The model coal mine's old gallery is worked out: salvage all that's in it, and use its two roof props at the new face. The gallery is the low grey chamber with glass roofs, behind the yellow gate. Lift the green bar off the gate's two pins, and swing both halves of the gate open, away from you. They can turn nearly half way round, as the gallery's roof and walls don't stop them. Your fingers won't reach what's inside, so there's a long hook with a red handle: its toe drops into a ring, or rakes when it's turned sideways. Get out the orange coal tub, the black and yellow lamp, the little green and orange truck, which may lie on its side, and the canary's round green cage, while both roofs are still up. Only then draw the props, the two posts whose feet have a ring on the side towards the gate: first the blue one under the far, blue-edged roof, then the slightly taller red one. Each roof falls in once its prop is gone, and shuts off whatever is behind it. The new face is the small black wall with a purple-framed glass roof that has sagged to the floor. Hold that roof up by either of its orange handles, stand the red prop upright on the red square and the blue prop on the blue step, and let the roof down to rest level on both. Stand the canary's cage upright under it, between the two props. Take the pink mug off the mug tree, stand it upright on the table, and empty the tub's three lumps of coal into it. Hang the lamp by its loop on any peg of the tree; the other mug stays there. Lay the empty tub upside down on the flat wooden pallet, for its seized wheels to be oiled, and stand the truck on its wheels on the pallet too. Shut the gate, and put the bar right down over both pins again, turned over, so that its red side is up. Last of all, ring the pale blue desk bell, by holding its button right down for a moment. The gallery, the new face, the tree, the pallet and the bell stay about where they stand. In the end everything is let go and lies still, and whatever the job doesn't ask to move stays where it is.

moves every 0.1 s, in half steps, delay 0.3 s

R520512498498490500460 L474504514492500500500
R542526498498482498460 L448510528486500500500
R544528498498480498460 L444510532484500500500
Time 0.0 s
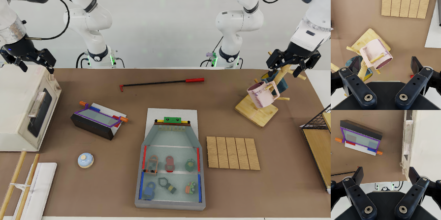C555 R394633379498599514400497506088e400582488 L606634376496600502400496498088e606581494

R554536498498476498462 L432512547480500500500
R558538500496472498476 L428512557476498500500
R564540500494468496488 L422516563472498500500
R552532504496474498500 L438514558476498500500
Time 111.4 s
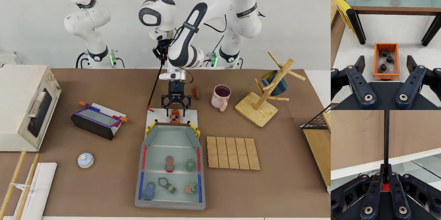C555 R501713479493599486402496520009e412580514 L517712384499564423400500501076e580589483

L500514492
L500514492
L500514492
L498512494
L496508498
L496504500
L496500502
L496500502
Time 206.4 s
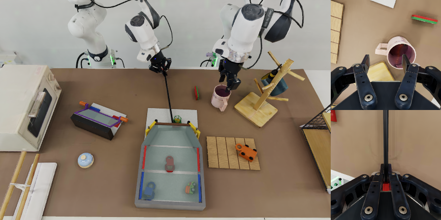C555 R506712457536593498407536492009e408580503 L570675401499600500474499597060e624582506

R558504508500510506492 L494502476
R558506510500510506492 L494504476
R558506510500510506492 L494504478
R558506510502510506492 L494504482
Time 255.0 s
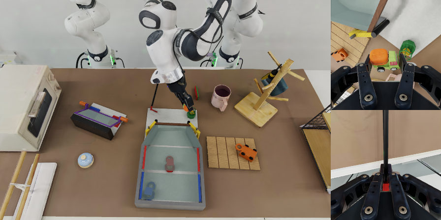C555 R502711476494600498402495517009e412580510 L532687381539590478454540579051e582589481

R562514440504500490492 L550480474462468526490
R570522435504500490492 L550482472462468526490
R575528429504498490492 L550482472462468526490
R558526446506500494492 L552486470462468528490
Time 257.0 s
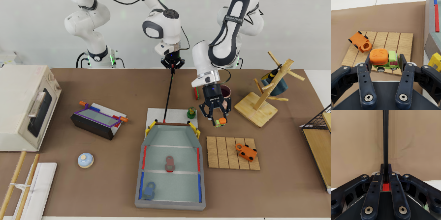C555 R516712460507600498401507516009e420582498 L566697362526557422404515478051e596584486

L521520430490492498490
L518510434490494496490
L516508436490494496490
L516506438490494496490
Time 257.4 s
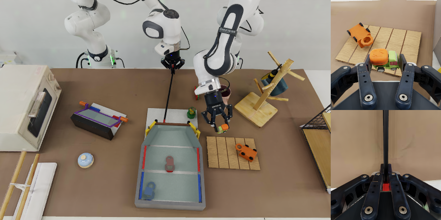C555 R516712460507600498401507515009e420582498 L568703360528556422404512474051e593586481

L516504440492494496490
L516504440492494496490
L516504440492496496490
L516504440492496496490
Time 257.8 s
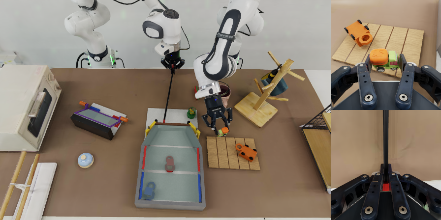C555 R516712460506600498401507516009e420582498 L569706359528556422404511474051e592588478

L516504442492496496490
L514498444492496496490
L512494446492496496490
L510490446492496496490
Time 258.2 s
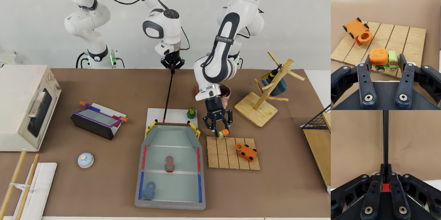C555 R516712460506600498401506516009e420582498 L570709358528556422404512473051e591589477

L510488448492496496490
L510486448492496496490
L510486448492496496490
L512486448492496496490
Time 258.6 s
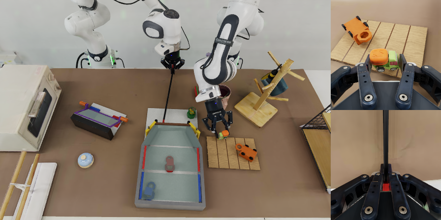C555 R516712460506600498402506516009e420582498 L570709357528556422404512473051e590589475

L512488448492496496490
L512488450492496496490
L512488450492496496490
L512488450492496496490
L512488450492496496490
L512488450492496496490
L508488452492496496490
L502490464494498498490
L496494476
L494492488
L494490492
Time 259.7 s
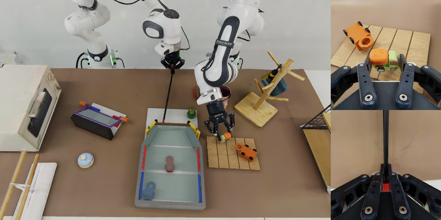C555 R516712460506600498402506516009e420582498 L572709353530554422405512471051e590590474

L496488494
L496488494
L496488496
L496490496
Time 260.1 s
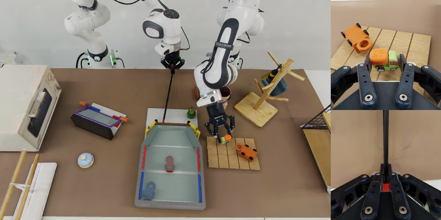C555 R516712460506600498402506516009e420582498 L572709351530554421405512472051e589591473

L496490496
L496490496
L496490496
L496490496
L496490496
L496490498
L498492498
L498496500
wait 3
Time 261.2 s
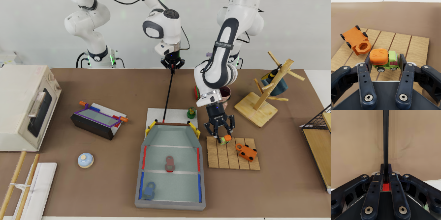C555 R516712460506600498402506516009e420582498 L571708351530553421405512472051e589591473

R506506492 L500504502
R512510486 L500512502
R516510466 L500522502
R516508446 L502532502
R513506426 L502538502
R507504412502502502492 L500540502
R497502406502500506492 L498530500
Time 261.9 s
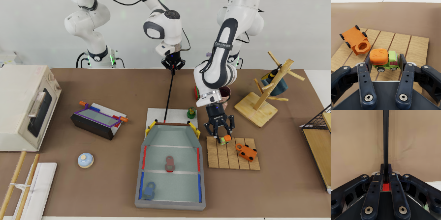C555 R517713458506600498401506516009e422583496 L571710351530553421405512472051e588592472

R491500402504500508492 L498518498
R487498400504502510492 L498508496
R485498400504502510492 L498502496
R485500400504502510492
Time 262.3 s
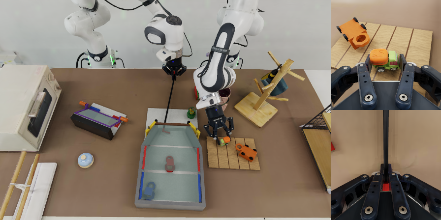C555 R517713445504600498402504519009e424585491 L572714352531553421405512471051e587593470

R485500402504502510492
R485502402504502510492
R485502402504502510492
R485502404504502510492
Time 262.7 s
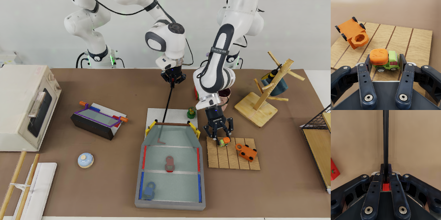C555 R514712431498600499403499522009e426587485 L571714351530553421405512471051e587593470

R485502404504500510492
R487502408504500508492
R487502412504498506492
R489502420
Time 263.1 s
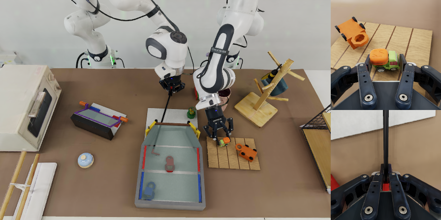C555 R510712416492600500404492526009e429591478 L571714351531553421405512471051e586594469

R489502424
R489502432
R488502436
R488502442
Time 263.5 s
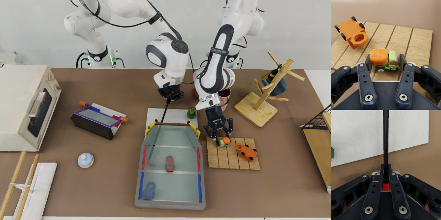C555 R509712405490600501404490527009e431594473 L571715351531553421405512471051e586594469

R490500450
R492500464
R496500478
R498500488
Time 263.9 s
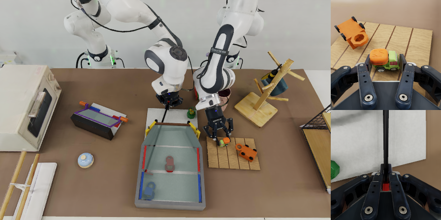C555 R507712397490600501404490527009e432597470 L571715351531553421405512471051e586594469

R500496492504496506492
R500492494504496510492
R504488492506496516492
R508488492506496518492
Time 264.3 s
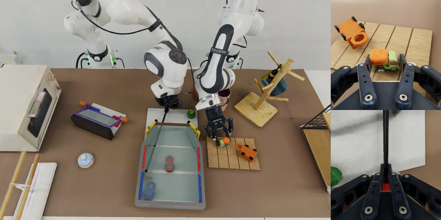C555 R506712395489599502404489527009e433599468 L571715351531553421405512471051e586594469

R512488490506498522492
R514488488504498522492
R514490488504500522492
R514494490502500516492
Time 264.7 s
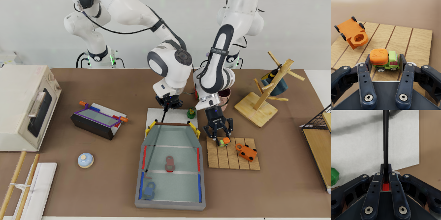C555 R505709394479598505405479524009e436601466 L571715351530553421405512471051e586594469

R512498492502500510492
R508502494
R504502496
hold
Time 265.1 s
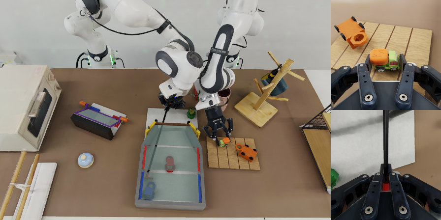C555 R507708393472596507407471523009e439605464 L571715351530553421405512471051e586594469

hold
hold
hold
hold
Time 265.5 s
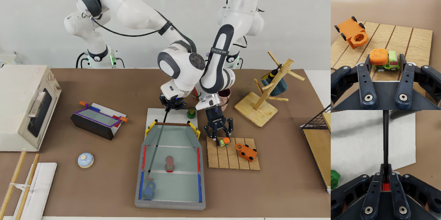C555 R507708393471596507407471524009e441606464 L571715351531553421405512471051e586594469

hold
hold
hold
hold
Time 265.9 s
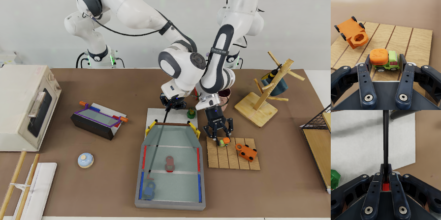C555 R507708393471595507408470523009e441606464 L571715351531553421405512471051e586594469

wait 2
L500500500500500500522
L500500500500500500522
L500500500500500500522
L500500500500500500518
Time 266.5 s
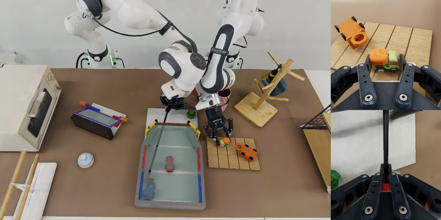C555 R507708393471595507408470524009e441607464 L571715351530553421405512471051e586594469

hold
hold
hold
hold
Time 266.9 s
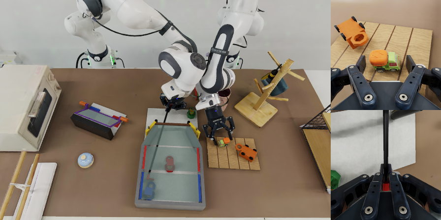C555 R507708393471595507408470524009e441607464 L571715351530553421405512471073e587594469

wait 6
L498484504500504500500
L498466508500510500500
L500436508502514500500
L504410512504516502500
L520382502512510502500
L536362496520504504500
L546356510532500506500
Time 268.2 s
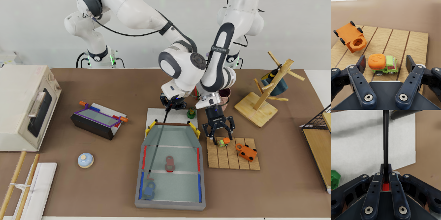C555 R507708393471595507408470524009e441607464 L570710350527552419404512476073e589592472

L542362522536502508500
L528396526528504508500
L518420556532508510500
L508464560526508508500
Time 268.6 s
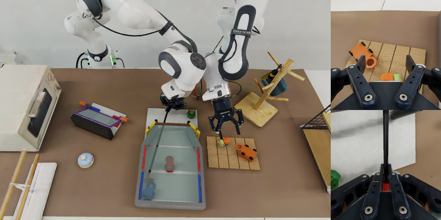C555 R507708393471595507408470524009e441607464 L575690348526562426403513478073e596586481

L503468584534512510500
L505458602540514514500
L507444620548516514500
L509432632550518514500
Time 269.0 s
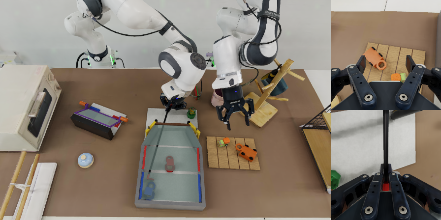C555 R507708393471595507408470524009e441607464 L577678351522571433402513482073e603582491

L505430642550520516500
L499432644550522518500
L495438640552522520500
L493440634552522520500
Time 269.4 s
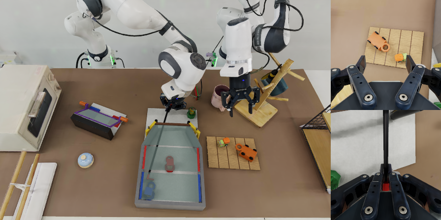C555 R507708393471595507408470524009e441607464 L580667367514587453401512493073e610581504

L491438626552522520500
L485456588538518518500
L480478552524514516500
L476498528514510514500
